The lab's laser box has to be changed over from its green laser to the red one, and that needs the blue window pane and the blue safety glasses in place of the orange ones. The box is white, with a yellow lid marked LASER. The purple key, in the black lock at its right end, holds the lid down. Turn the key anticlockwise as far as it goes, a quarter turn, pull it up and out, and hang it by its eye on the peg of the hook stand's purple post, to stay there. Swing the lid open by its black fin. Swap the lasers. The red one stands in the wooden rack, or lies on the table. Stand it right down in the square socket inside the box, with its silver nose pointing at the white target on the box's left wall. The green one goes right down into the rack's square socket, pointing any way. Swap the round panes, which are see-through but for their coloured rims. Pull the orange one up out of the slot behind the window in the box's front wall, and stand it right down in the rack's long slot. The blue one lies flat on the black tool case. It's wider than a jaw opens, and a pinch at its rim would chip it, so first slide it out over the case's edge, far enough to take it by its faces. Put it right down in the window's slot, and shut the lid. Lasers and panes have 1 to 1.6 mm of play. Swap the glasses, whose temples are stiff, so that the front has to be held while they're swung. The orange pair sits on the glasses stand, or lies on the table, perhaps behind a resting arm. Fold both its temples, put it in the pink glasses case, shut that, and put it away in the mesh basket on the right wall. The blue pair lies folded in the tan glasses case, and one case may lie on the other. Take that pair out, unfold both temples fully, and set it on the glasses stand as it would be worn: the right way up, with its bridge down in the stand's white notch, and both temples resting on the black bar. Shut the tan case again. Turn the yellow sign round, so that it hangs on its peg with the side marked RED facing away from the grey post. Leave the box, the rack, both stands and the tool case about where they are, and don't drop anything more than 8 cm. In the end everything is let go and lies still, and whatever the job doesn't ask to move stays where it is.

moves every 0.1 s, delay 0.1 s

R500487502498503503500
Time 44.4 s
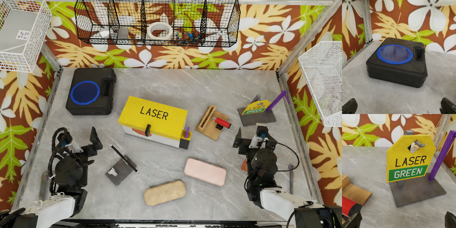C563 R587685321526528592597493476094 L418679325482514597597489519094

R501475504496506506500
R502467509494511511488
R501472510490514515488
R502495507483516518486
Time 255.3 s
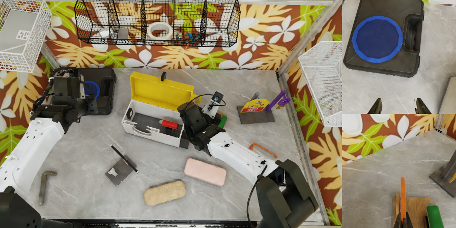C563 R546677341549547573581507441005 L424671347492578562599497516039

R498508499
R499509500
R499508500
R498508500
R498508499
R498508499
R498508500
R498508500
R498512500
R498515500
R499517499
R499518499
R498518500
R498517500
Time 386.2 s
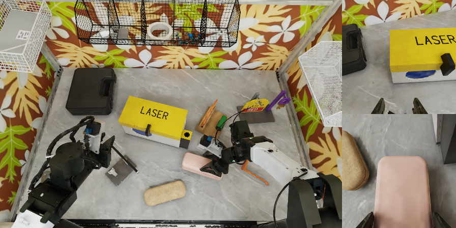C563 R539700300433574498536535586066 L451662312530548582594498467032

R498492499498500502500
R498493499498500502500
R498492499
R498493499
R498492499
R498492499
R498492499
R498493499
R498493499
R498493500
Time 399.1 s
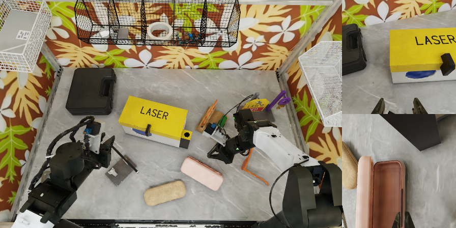C563 R546697304440580491551546573007 L451662312530548582594498467032

R497502490493500503500
R497501490494500503500
R497501490494500503500
R497501491494500503500
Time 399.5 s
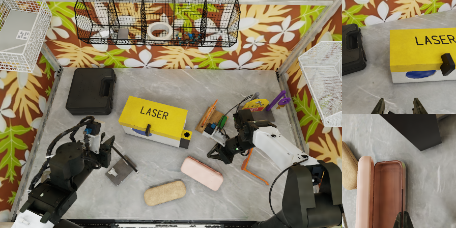C563 R546698304440579490550547572006 L451662312530548582594498467032

R498501491495500502500
R498501491495500502500
R498501491495500502500
R498500492495500502500
R498500492495500502500
R499500492495500502500
R499500492495500501500
R499500492495500501500
R498500492495500501500
R499500492495500501500
R499500493495500501500
R499500493495500501500
R499500492495500501500
R499500492495500501500
R499500492495500501500
R499500492495500501500
R499500492495500501500
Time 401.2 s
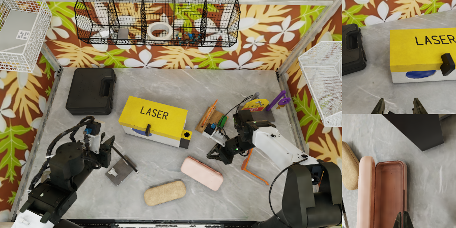C563 R545698304439579490550548572006 L451662312530548582594498467032

R499501493496500501500
R499501495497500501500
R499500497
R499500497
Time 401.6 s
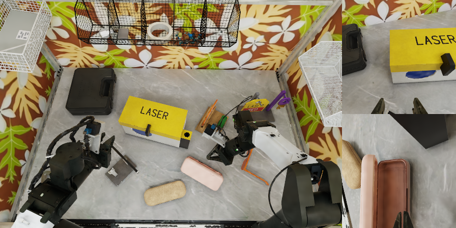C563 R545698302439578488550550571006 L451662312530548582594498467032

R499500498
R499500498
R499501498
R499501498
R499501498
R499500498
R499500498
R499501498
hold
R497507494
R495513489
R492517487
R491517489
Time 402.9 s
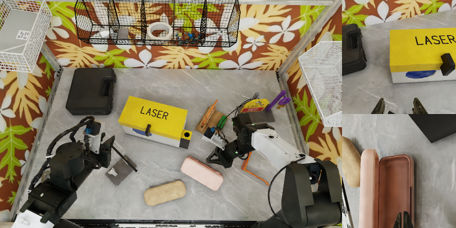C563 R545701299439577485549553569006 L451662312530548582594498467032

R490515493503500500500
R490515495504500500500
R492508501505501500500
R495503505505501500500
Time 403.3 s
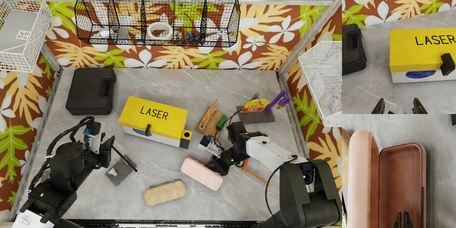C563 R542708293439578482549554569006 L451662312530548582594498467032

R496497506505502500508
R496495504504501500508
R495493501503501500514
R495492500504500500510
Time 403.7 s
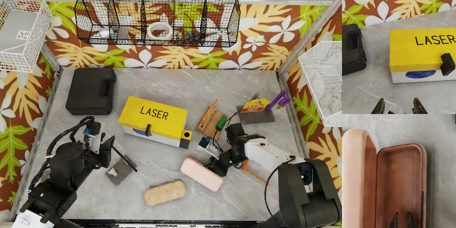C563 R541708293439578484549553569015 L451662312530548582594498467032

R495492499504501500516
R496492499504501500511
R496492499504501499516
R497493500503501499510
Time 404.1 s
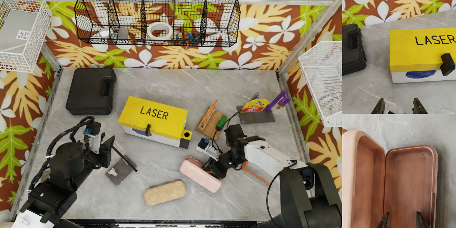C563 R540706291438577484549554569037 L451662312530548582594498467032

R497493500503501499515
R497494500503501499511
R497494499504500499516
R498494499504500498511
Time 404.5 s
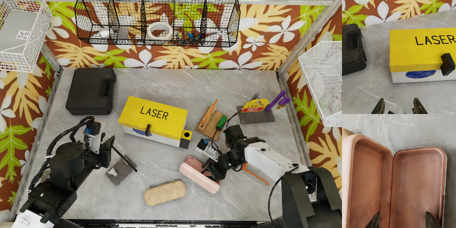C563 R539705290438576484548554569054 L451662312530548582594498467032

R498494499504501498515
R498495499503501498510
R498495499503501498515
R498495499503501498511
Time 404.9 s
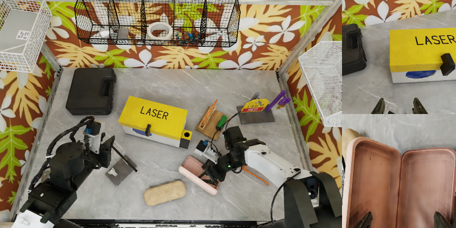C563 R538704288437576484548554569073 L451662312530548582594498467032

R499496500504501498506
R500498502504501497500
R501498504504501498500
R500498505504501498500
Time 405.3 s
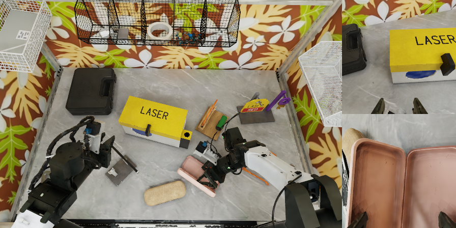C563 R537703287437576483548555569081 L451662312530548582594498467032

R504488511505500498495
R507478516505500498495
R509468521505500498494
R511463523505500499494
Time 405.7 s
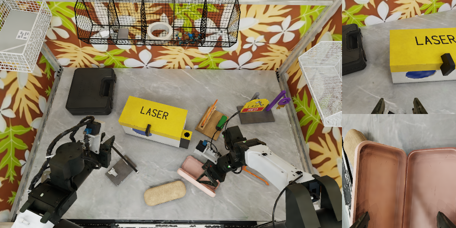C563 R538699290438576484548554569075 L451662312530548582594498467032

R510462515504500498494
R508461507502499498494
R505471501502499498494
R504481500502499498494
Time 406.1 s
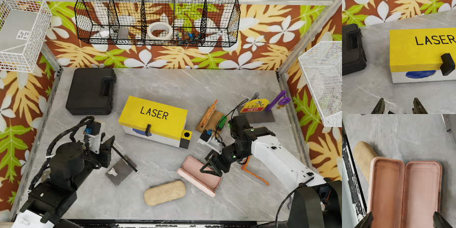C563 R539689294437576485548553569067 L451662312530548582594498467033

R504490499502499498494
R504493502503500498494
R503493504504500498495
R503493505505500498500
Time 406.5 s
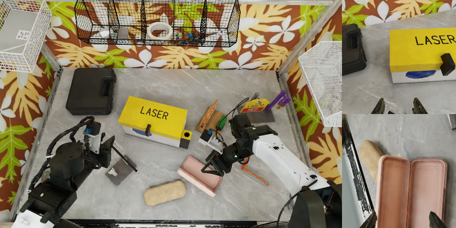C563 R540689292438576483548555568060 L451662312530548582594498467033

R503493506505500498500
R503493506505500498500
R503493506505500498500
R503493506505500498500
R503493506505500498500
R502494506505500499500
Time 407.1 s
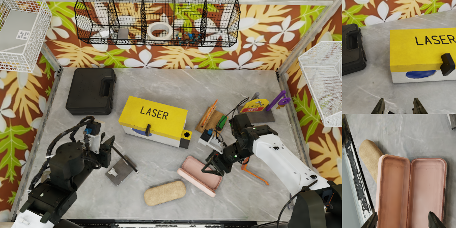C563 R540688293438577483549554569058 L451662312530548582594498467033

R502495504504500499500
R501498502
hold
hold
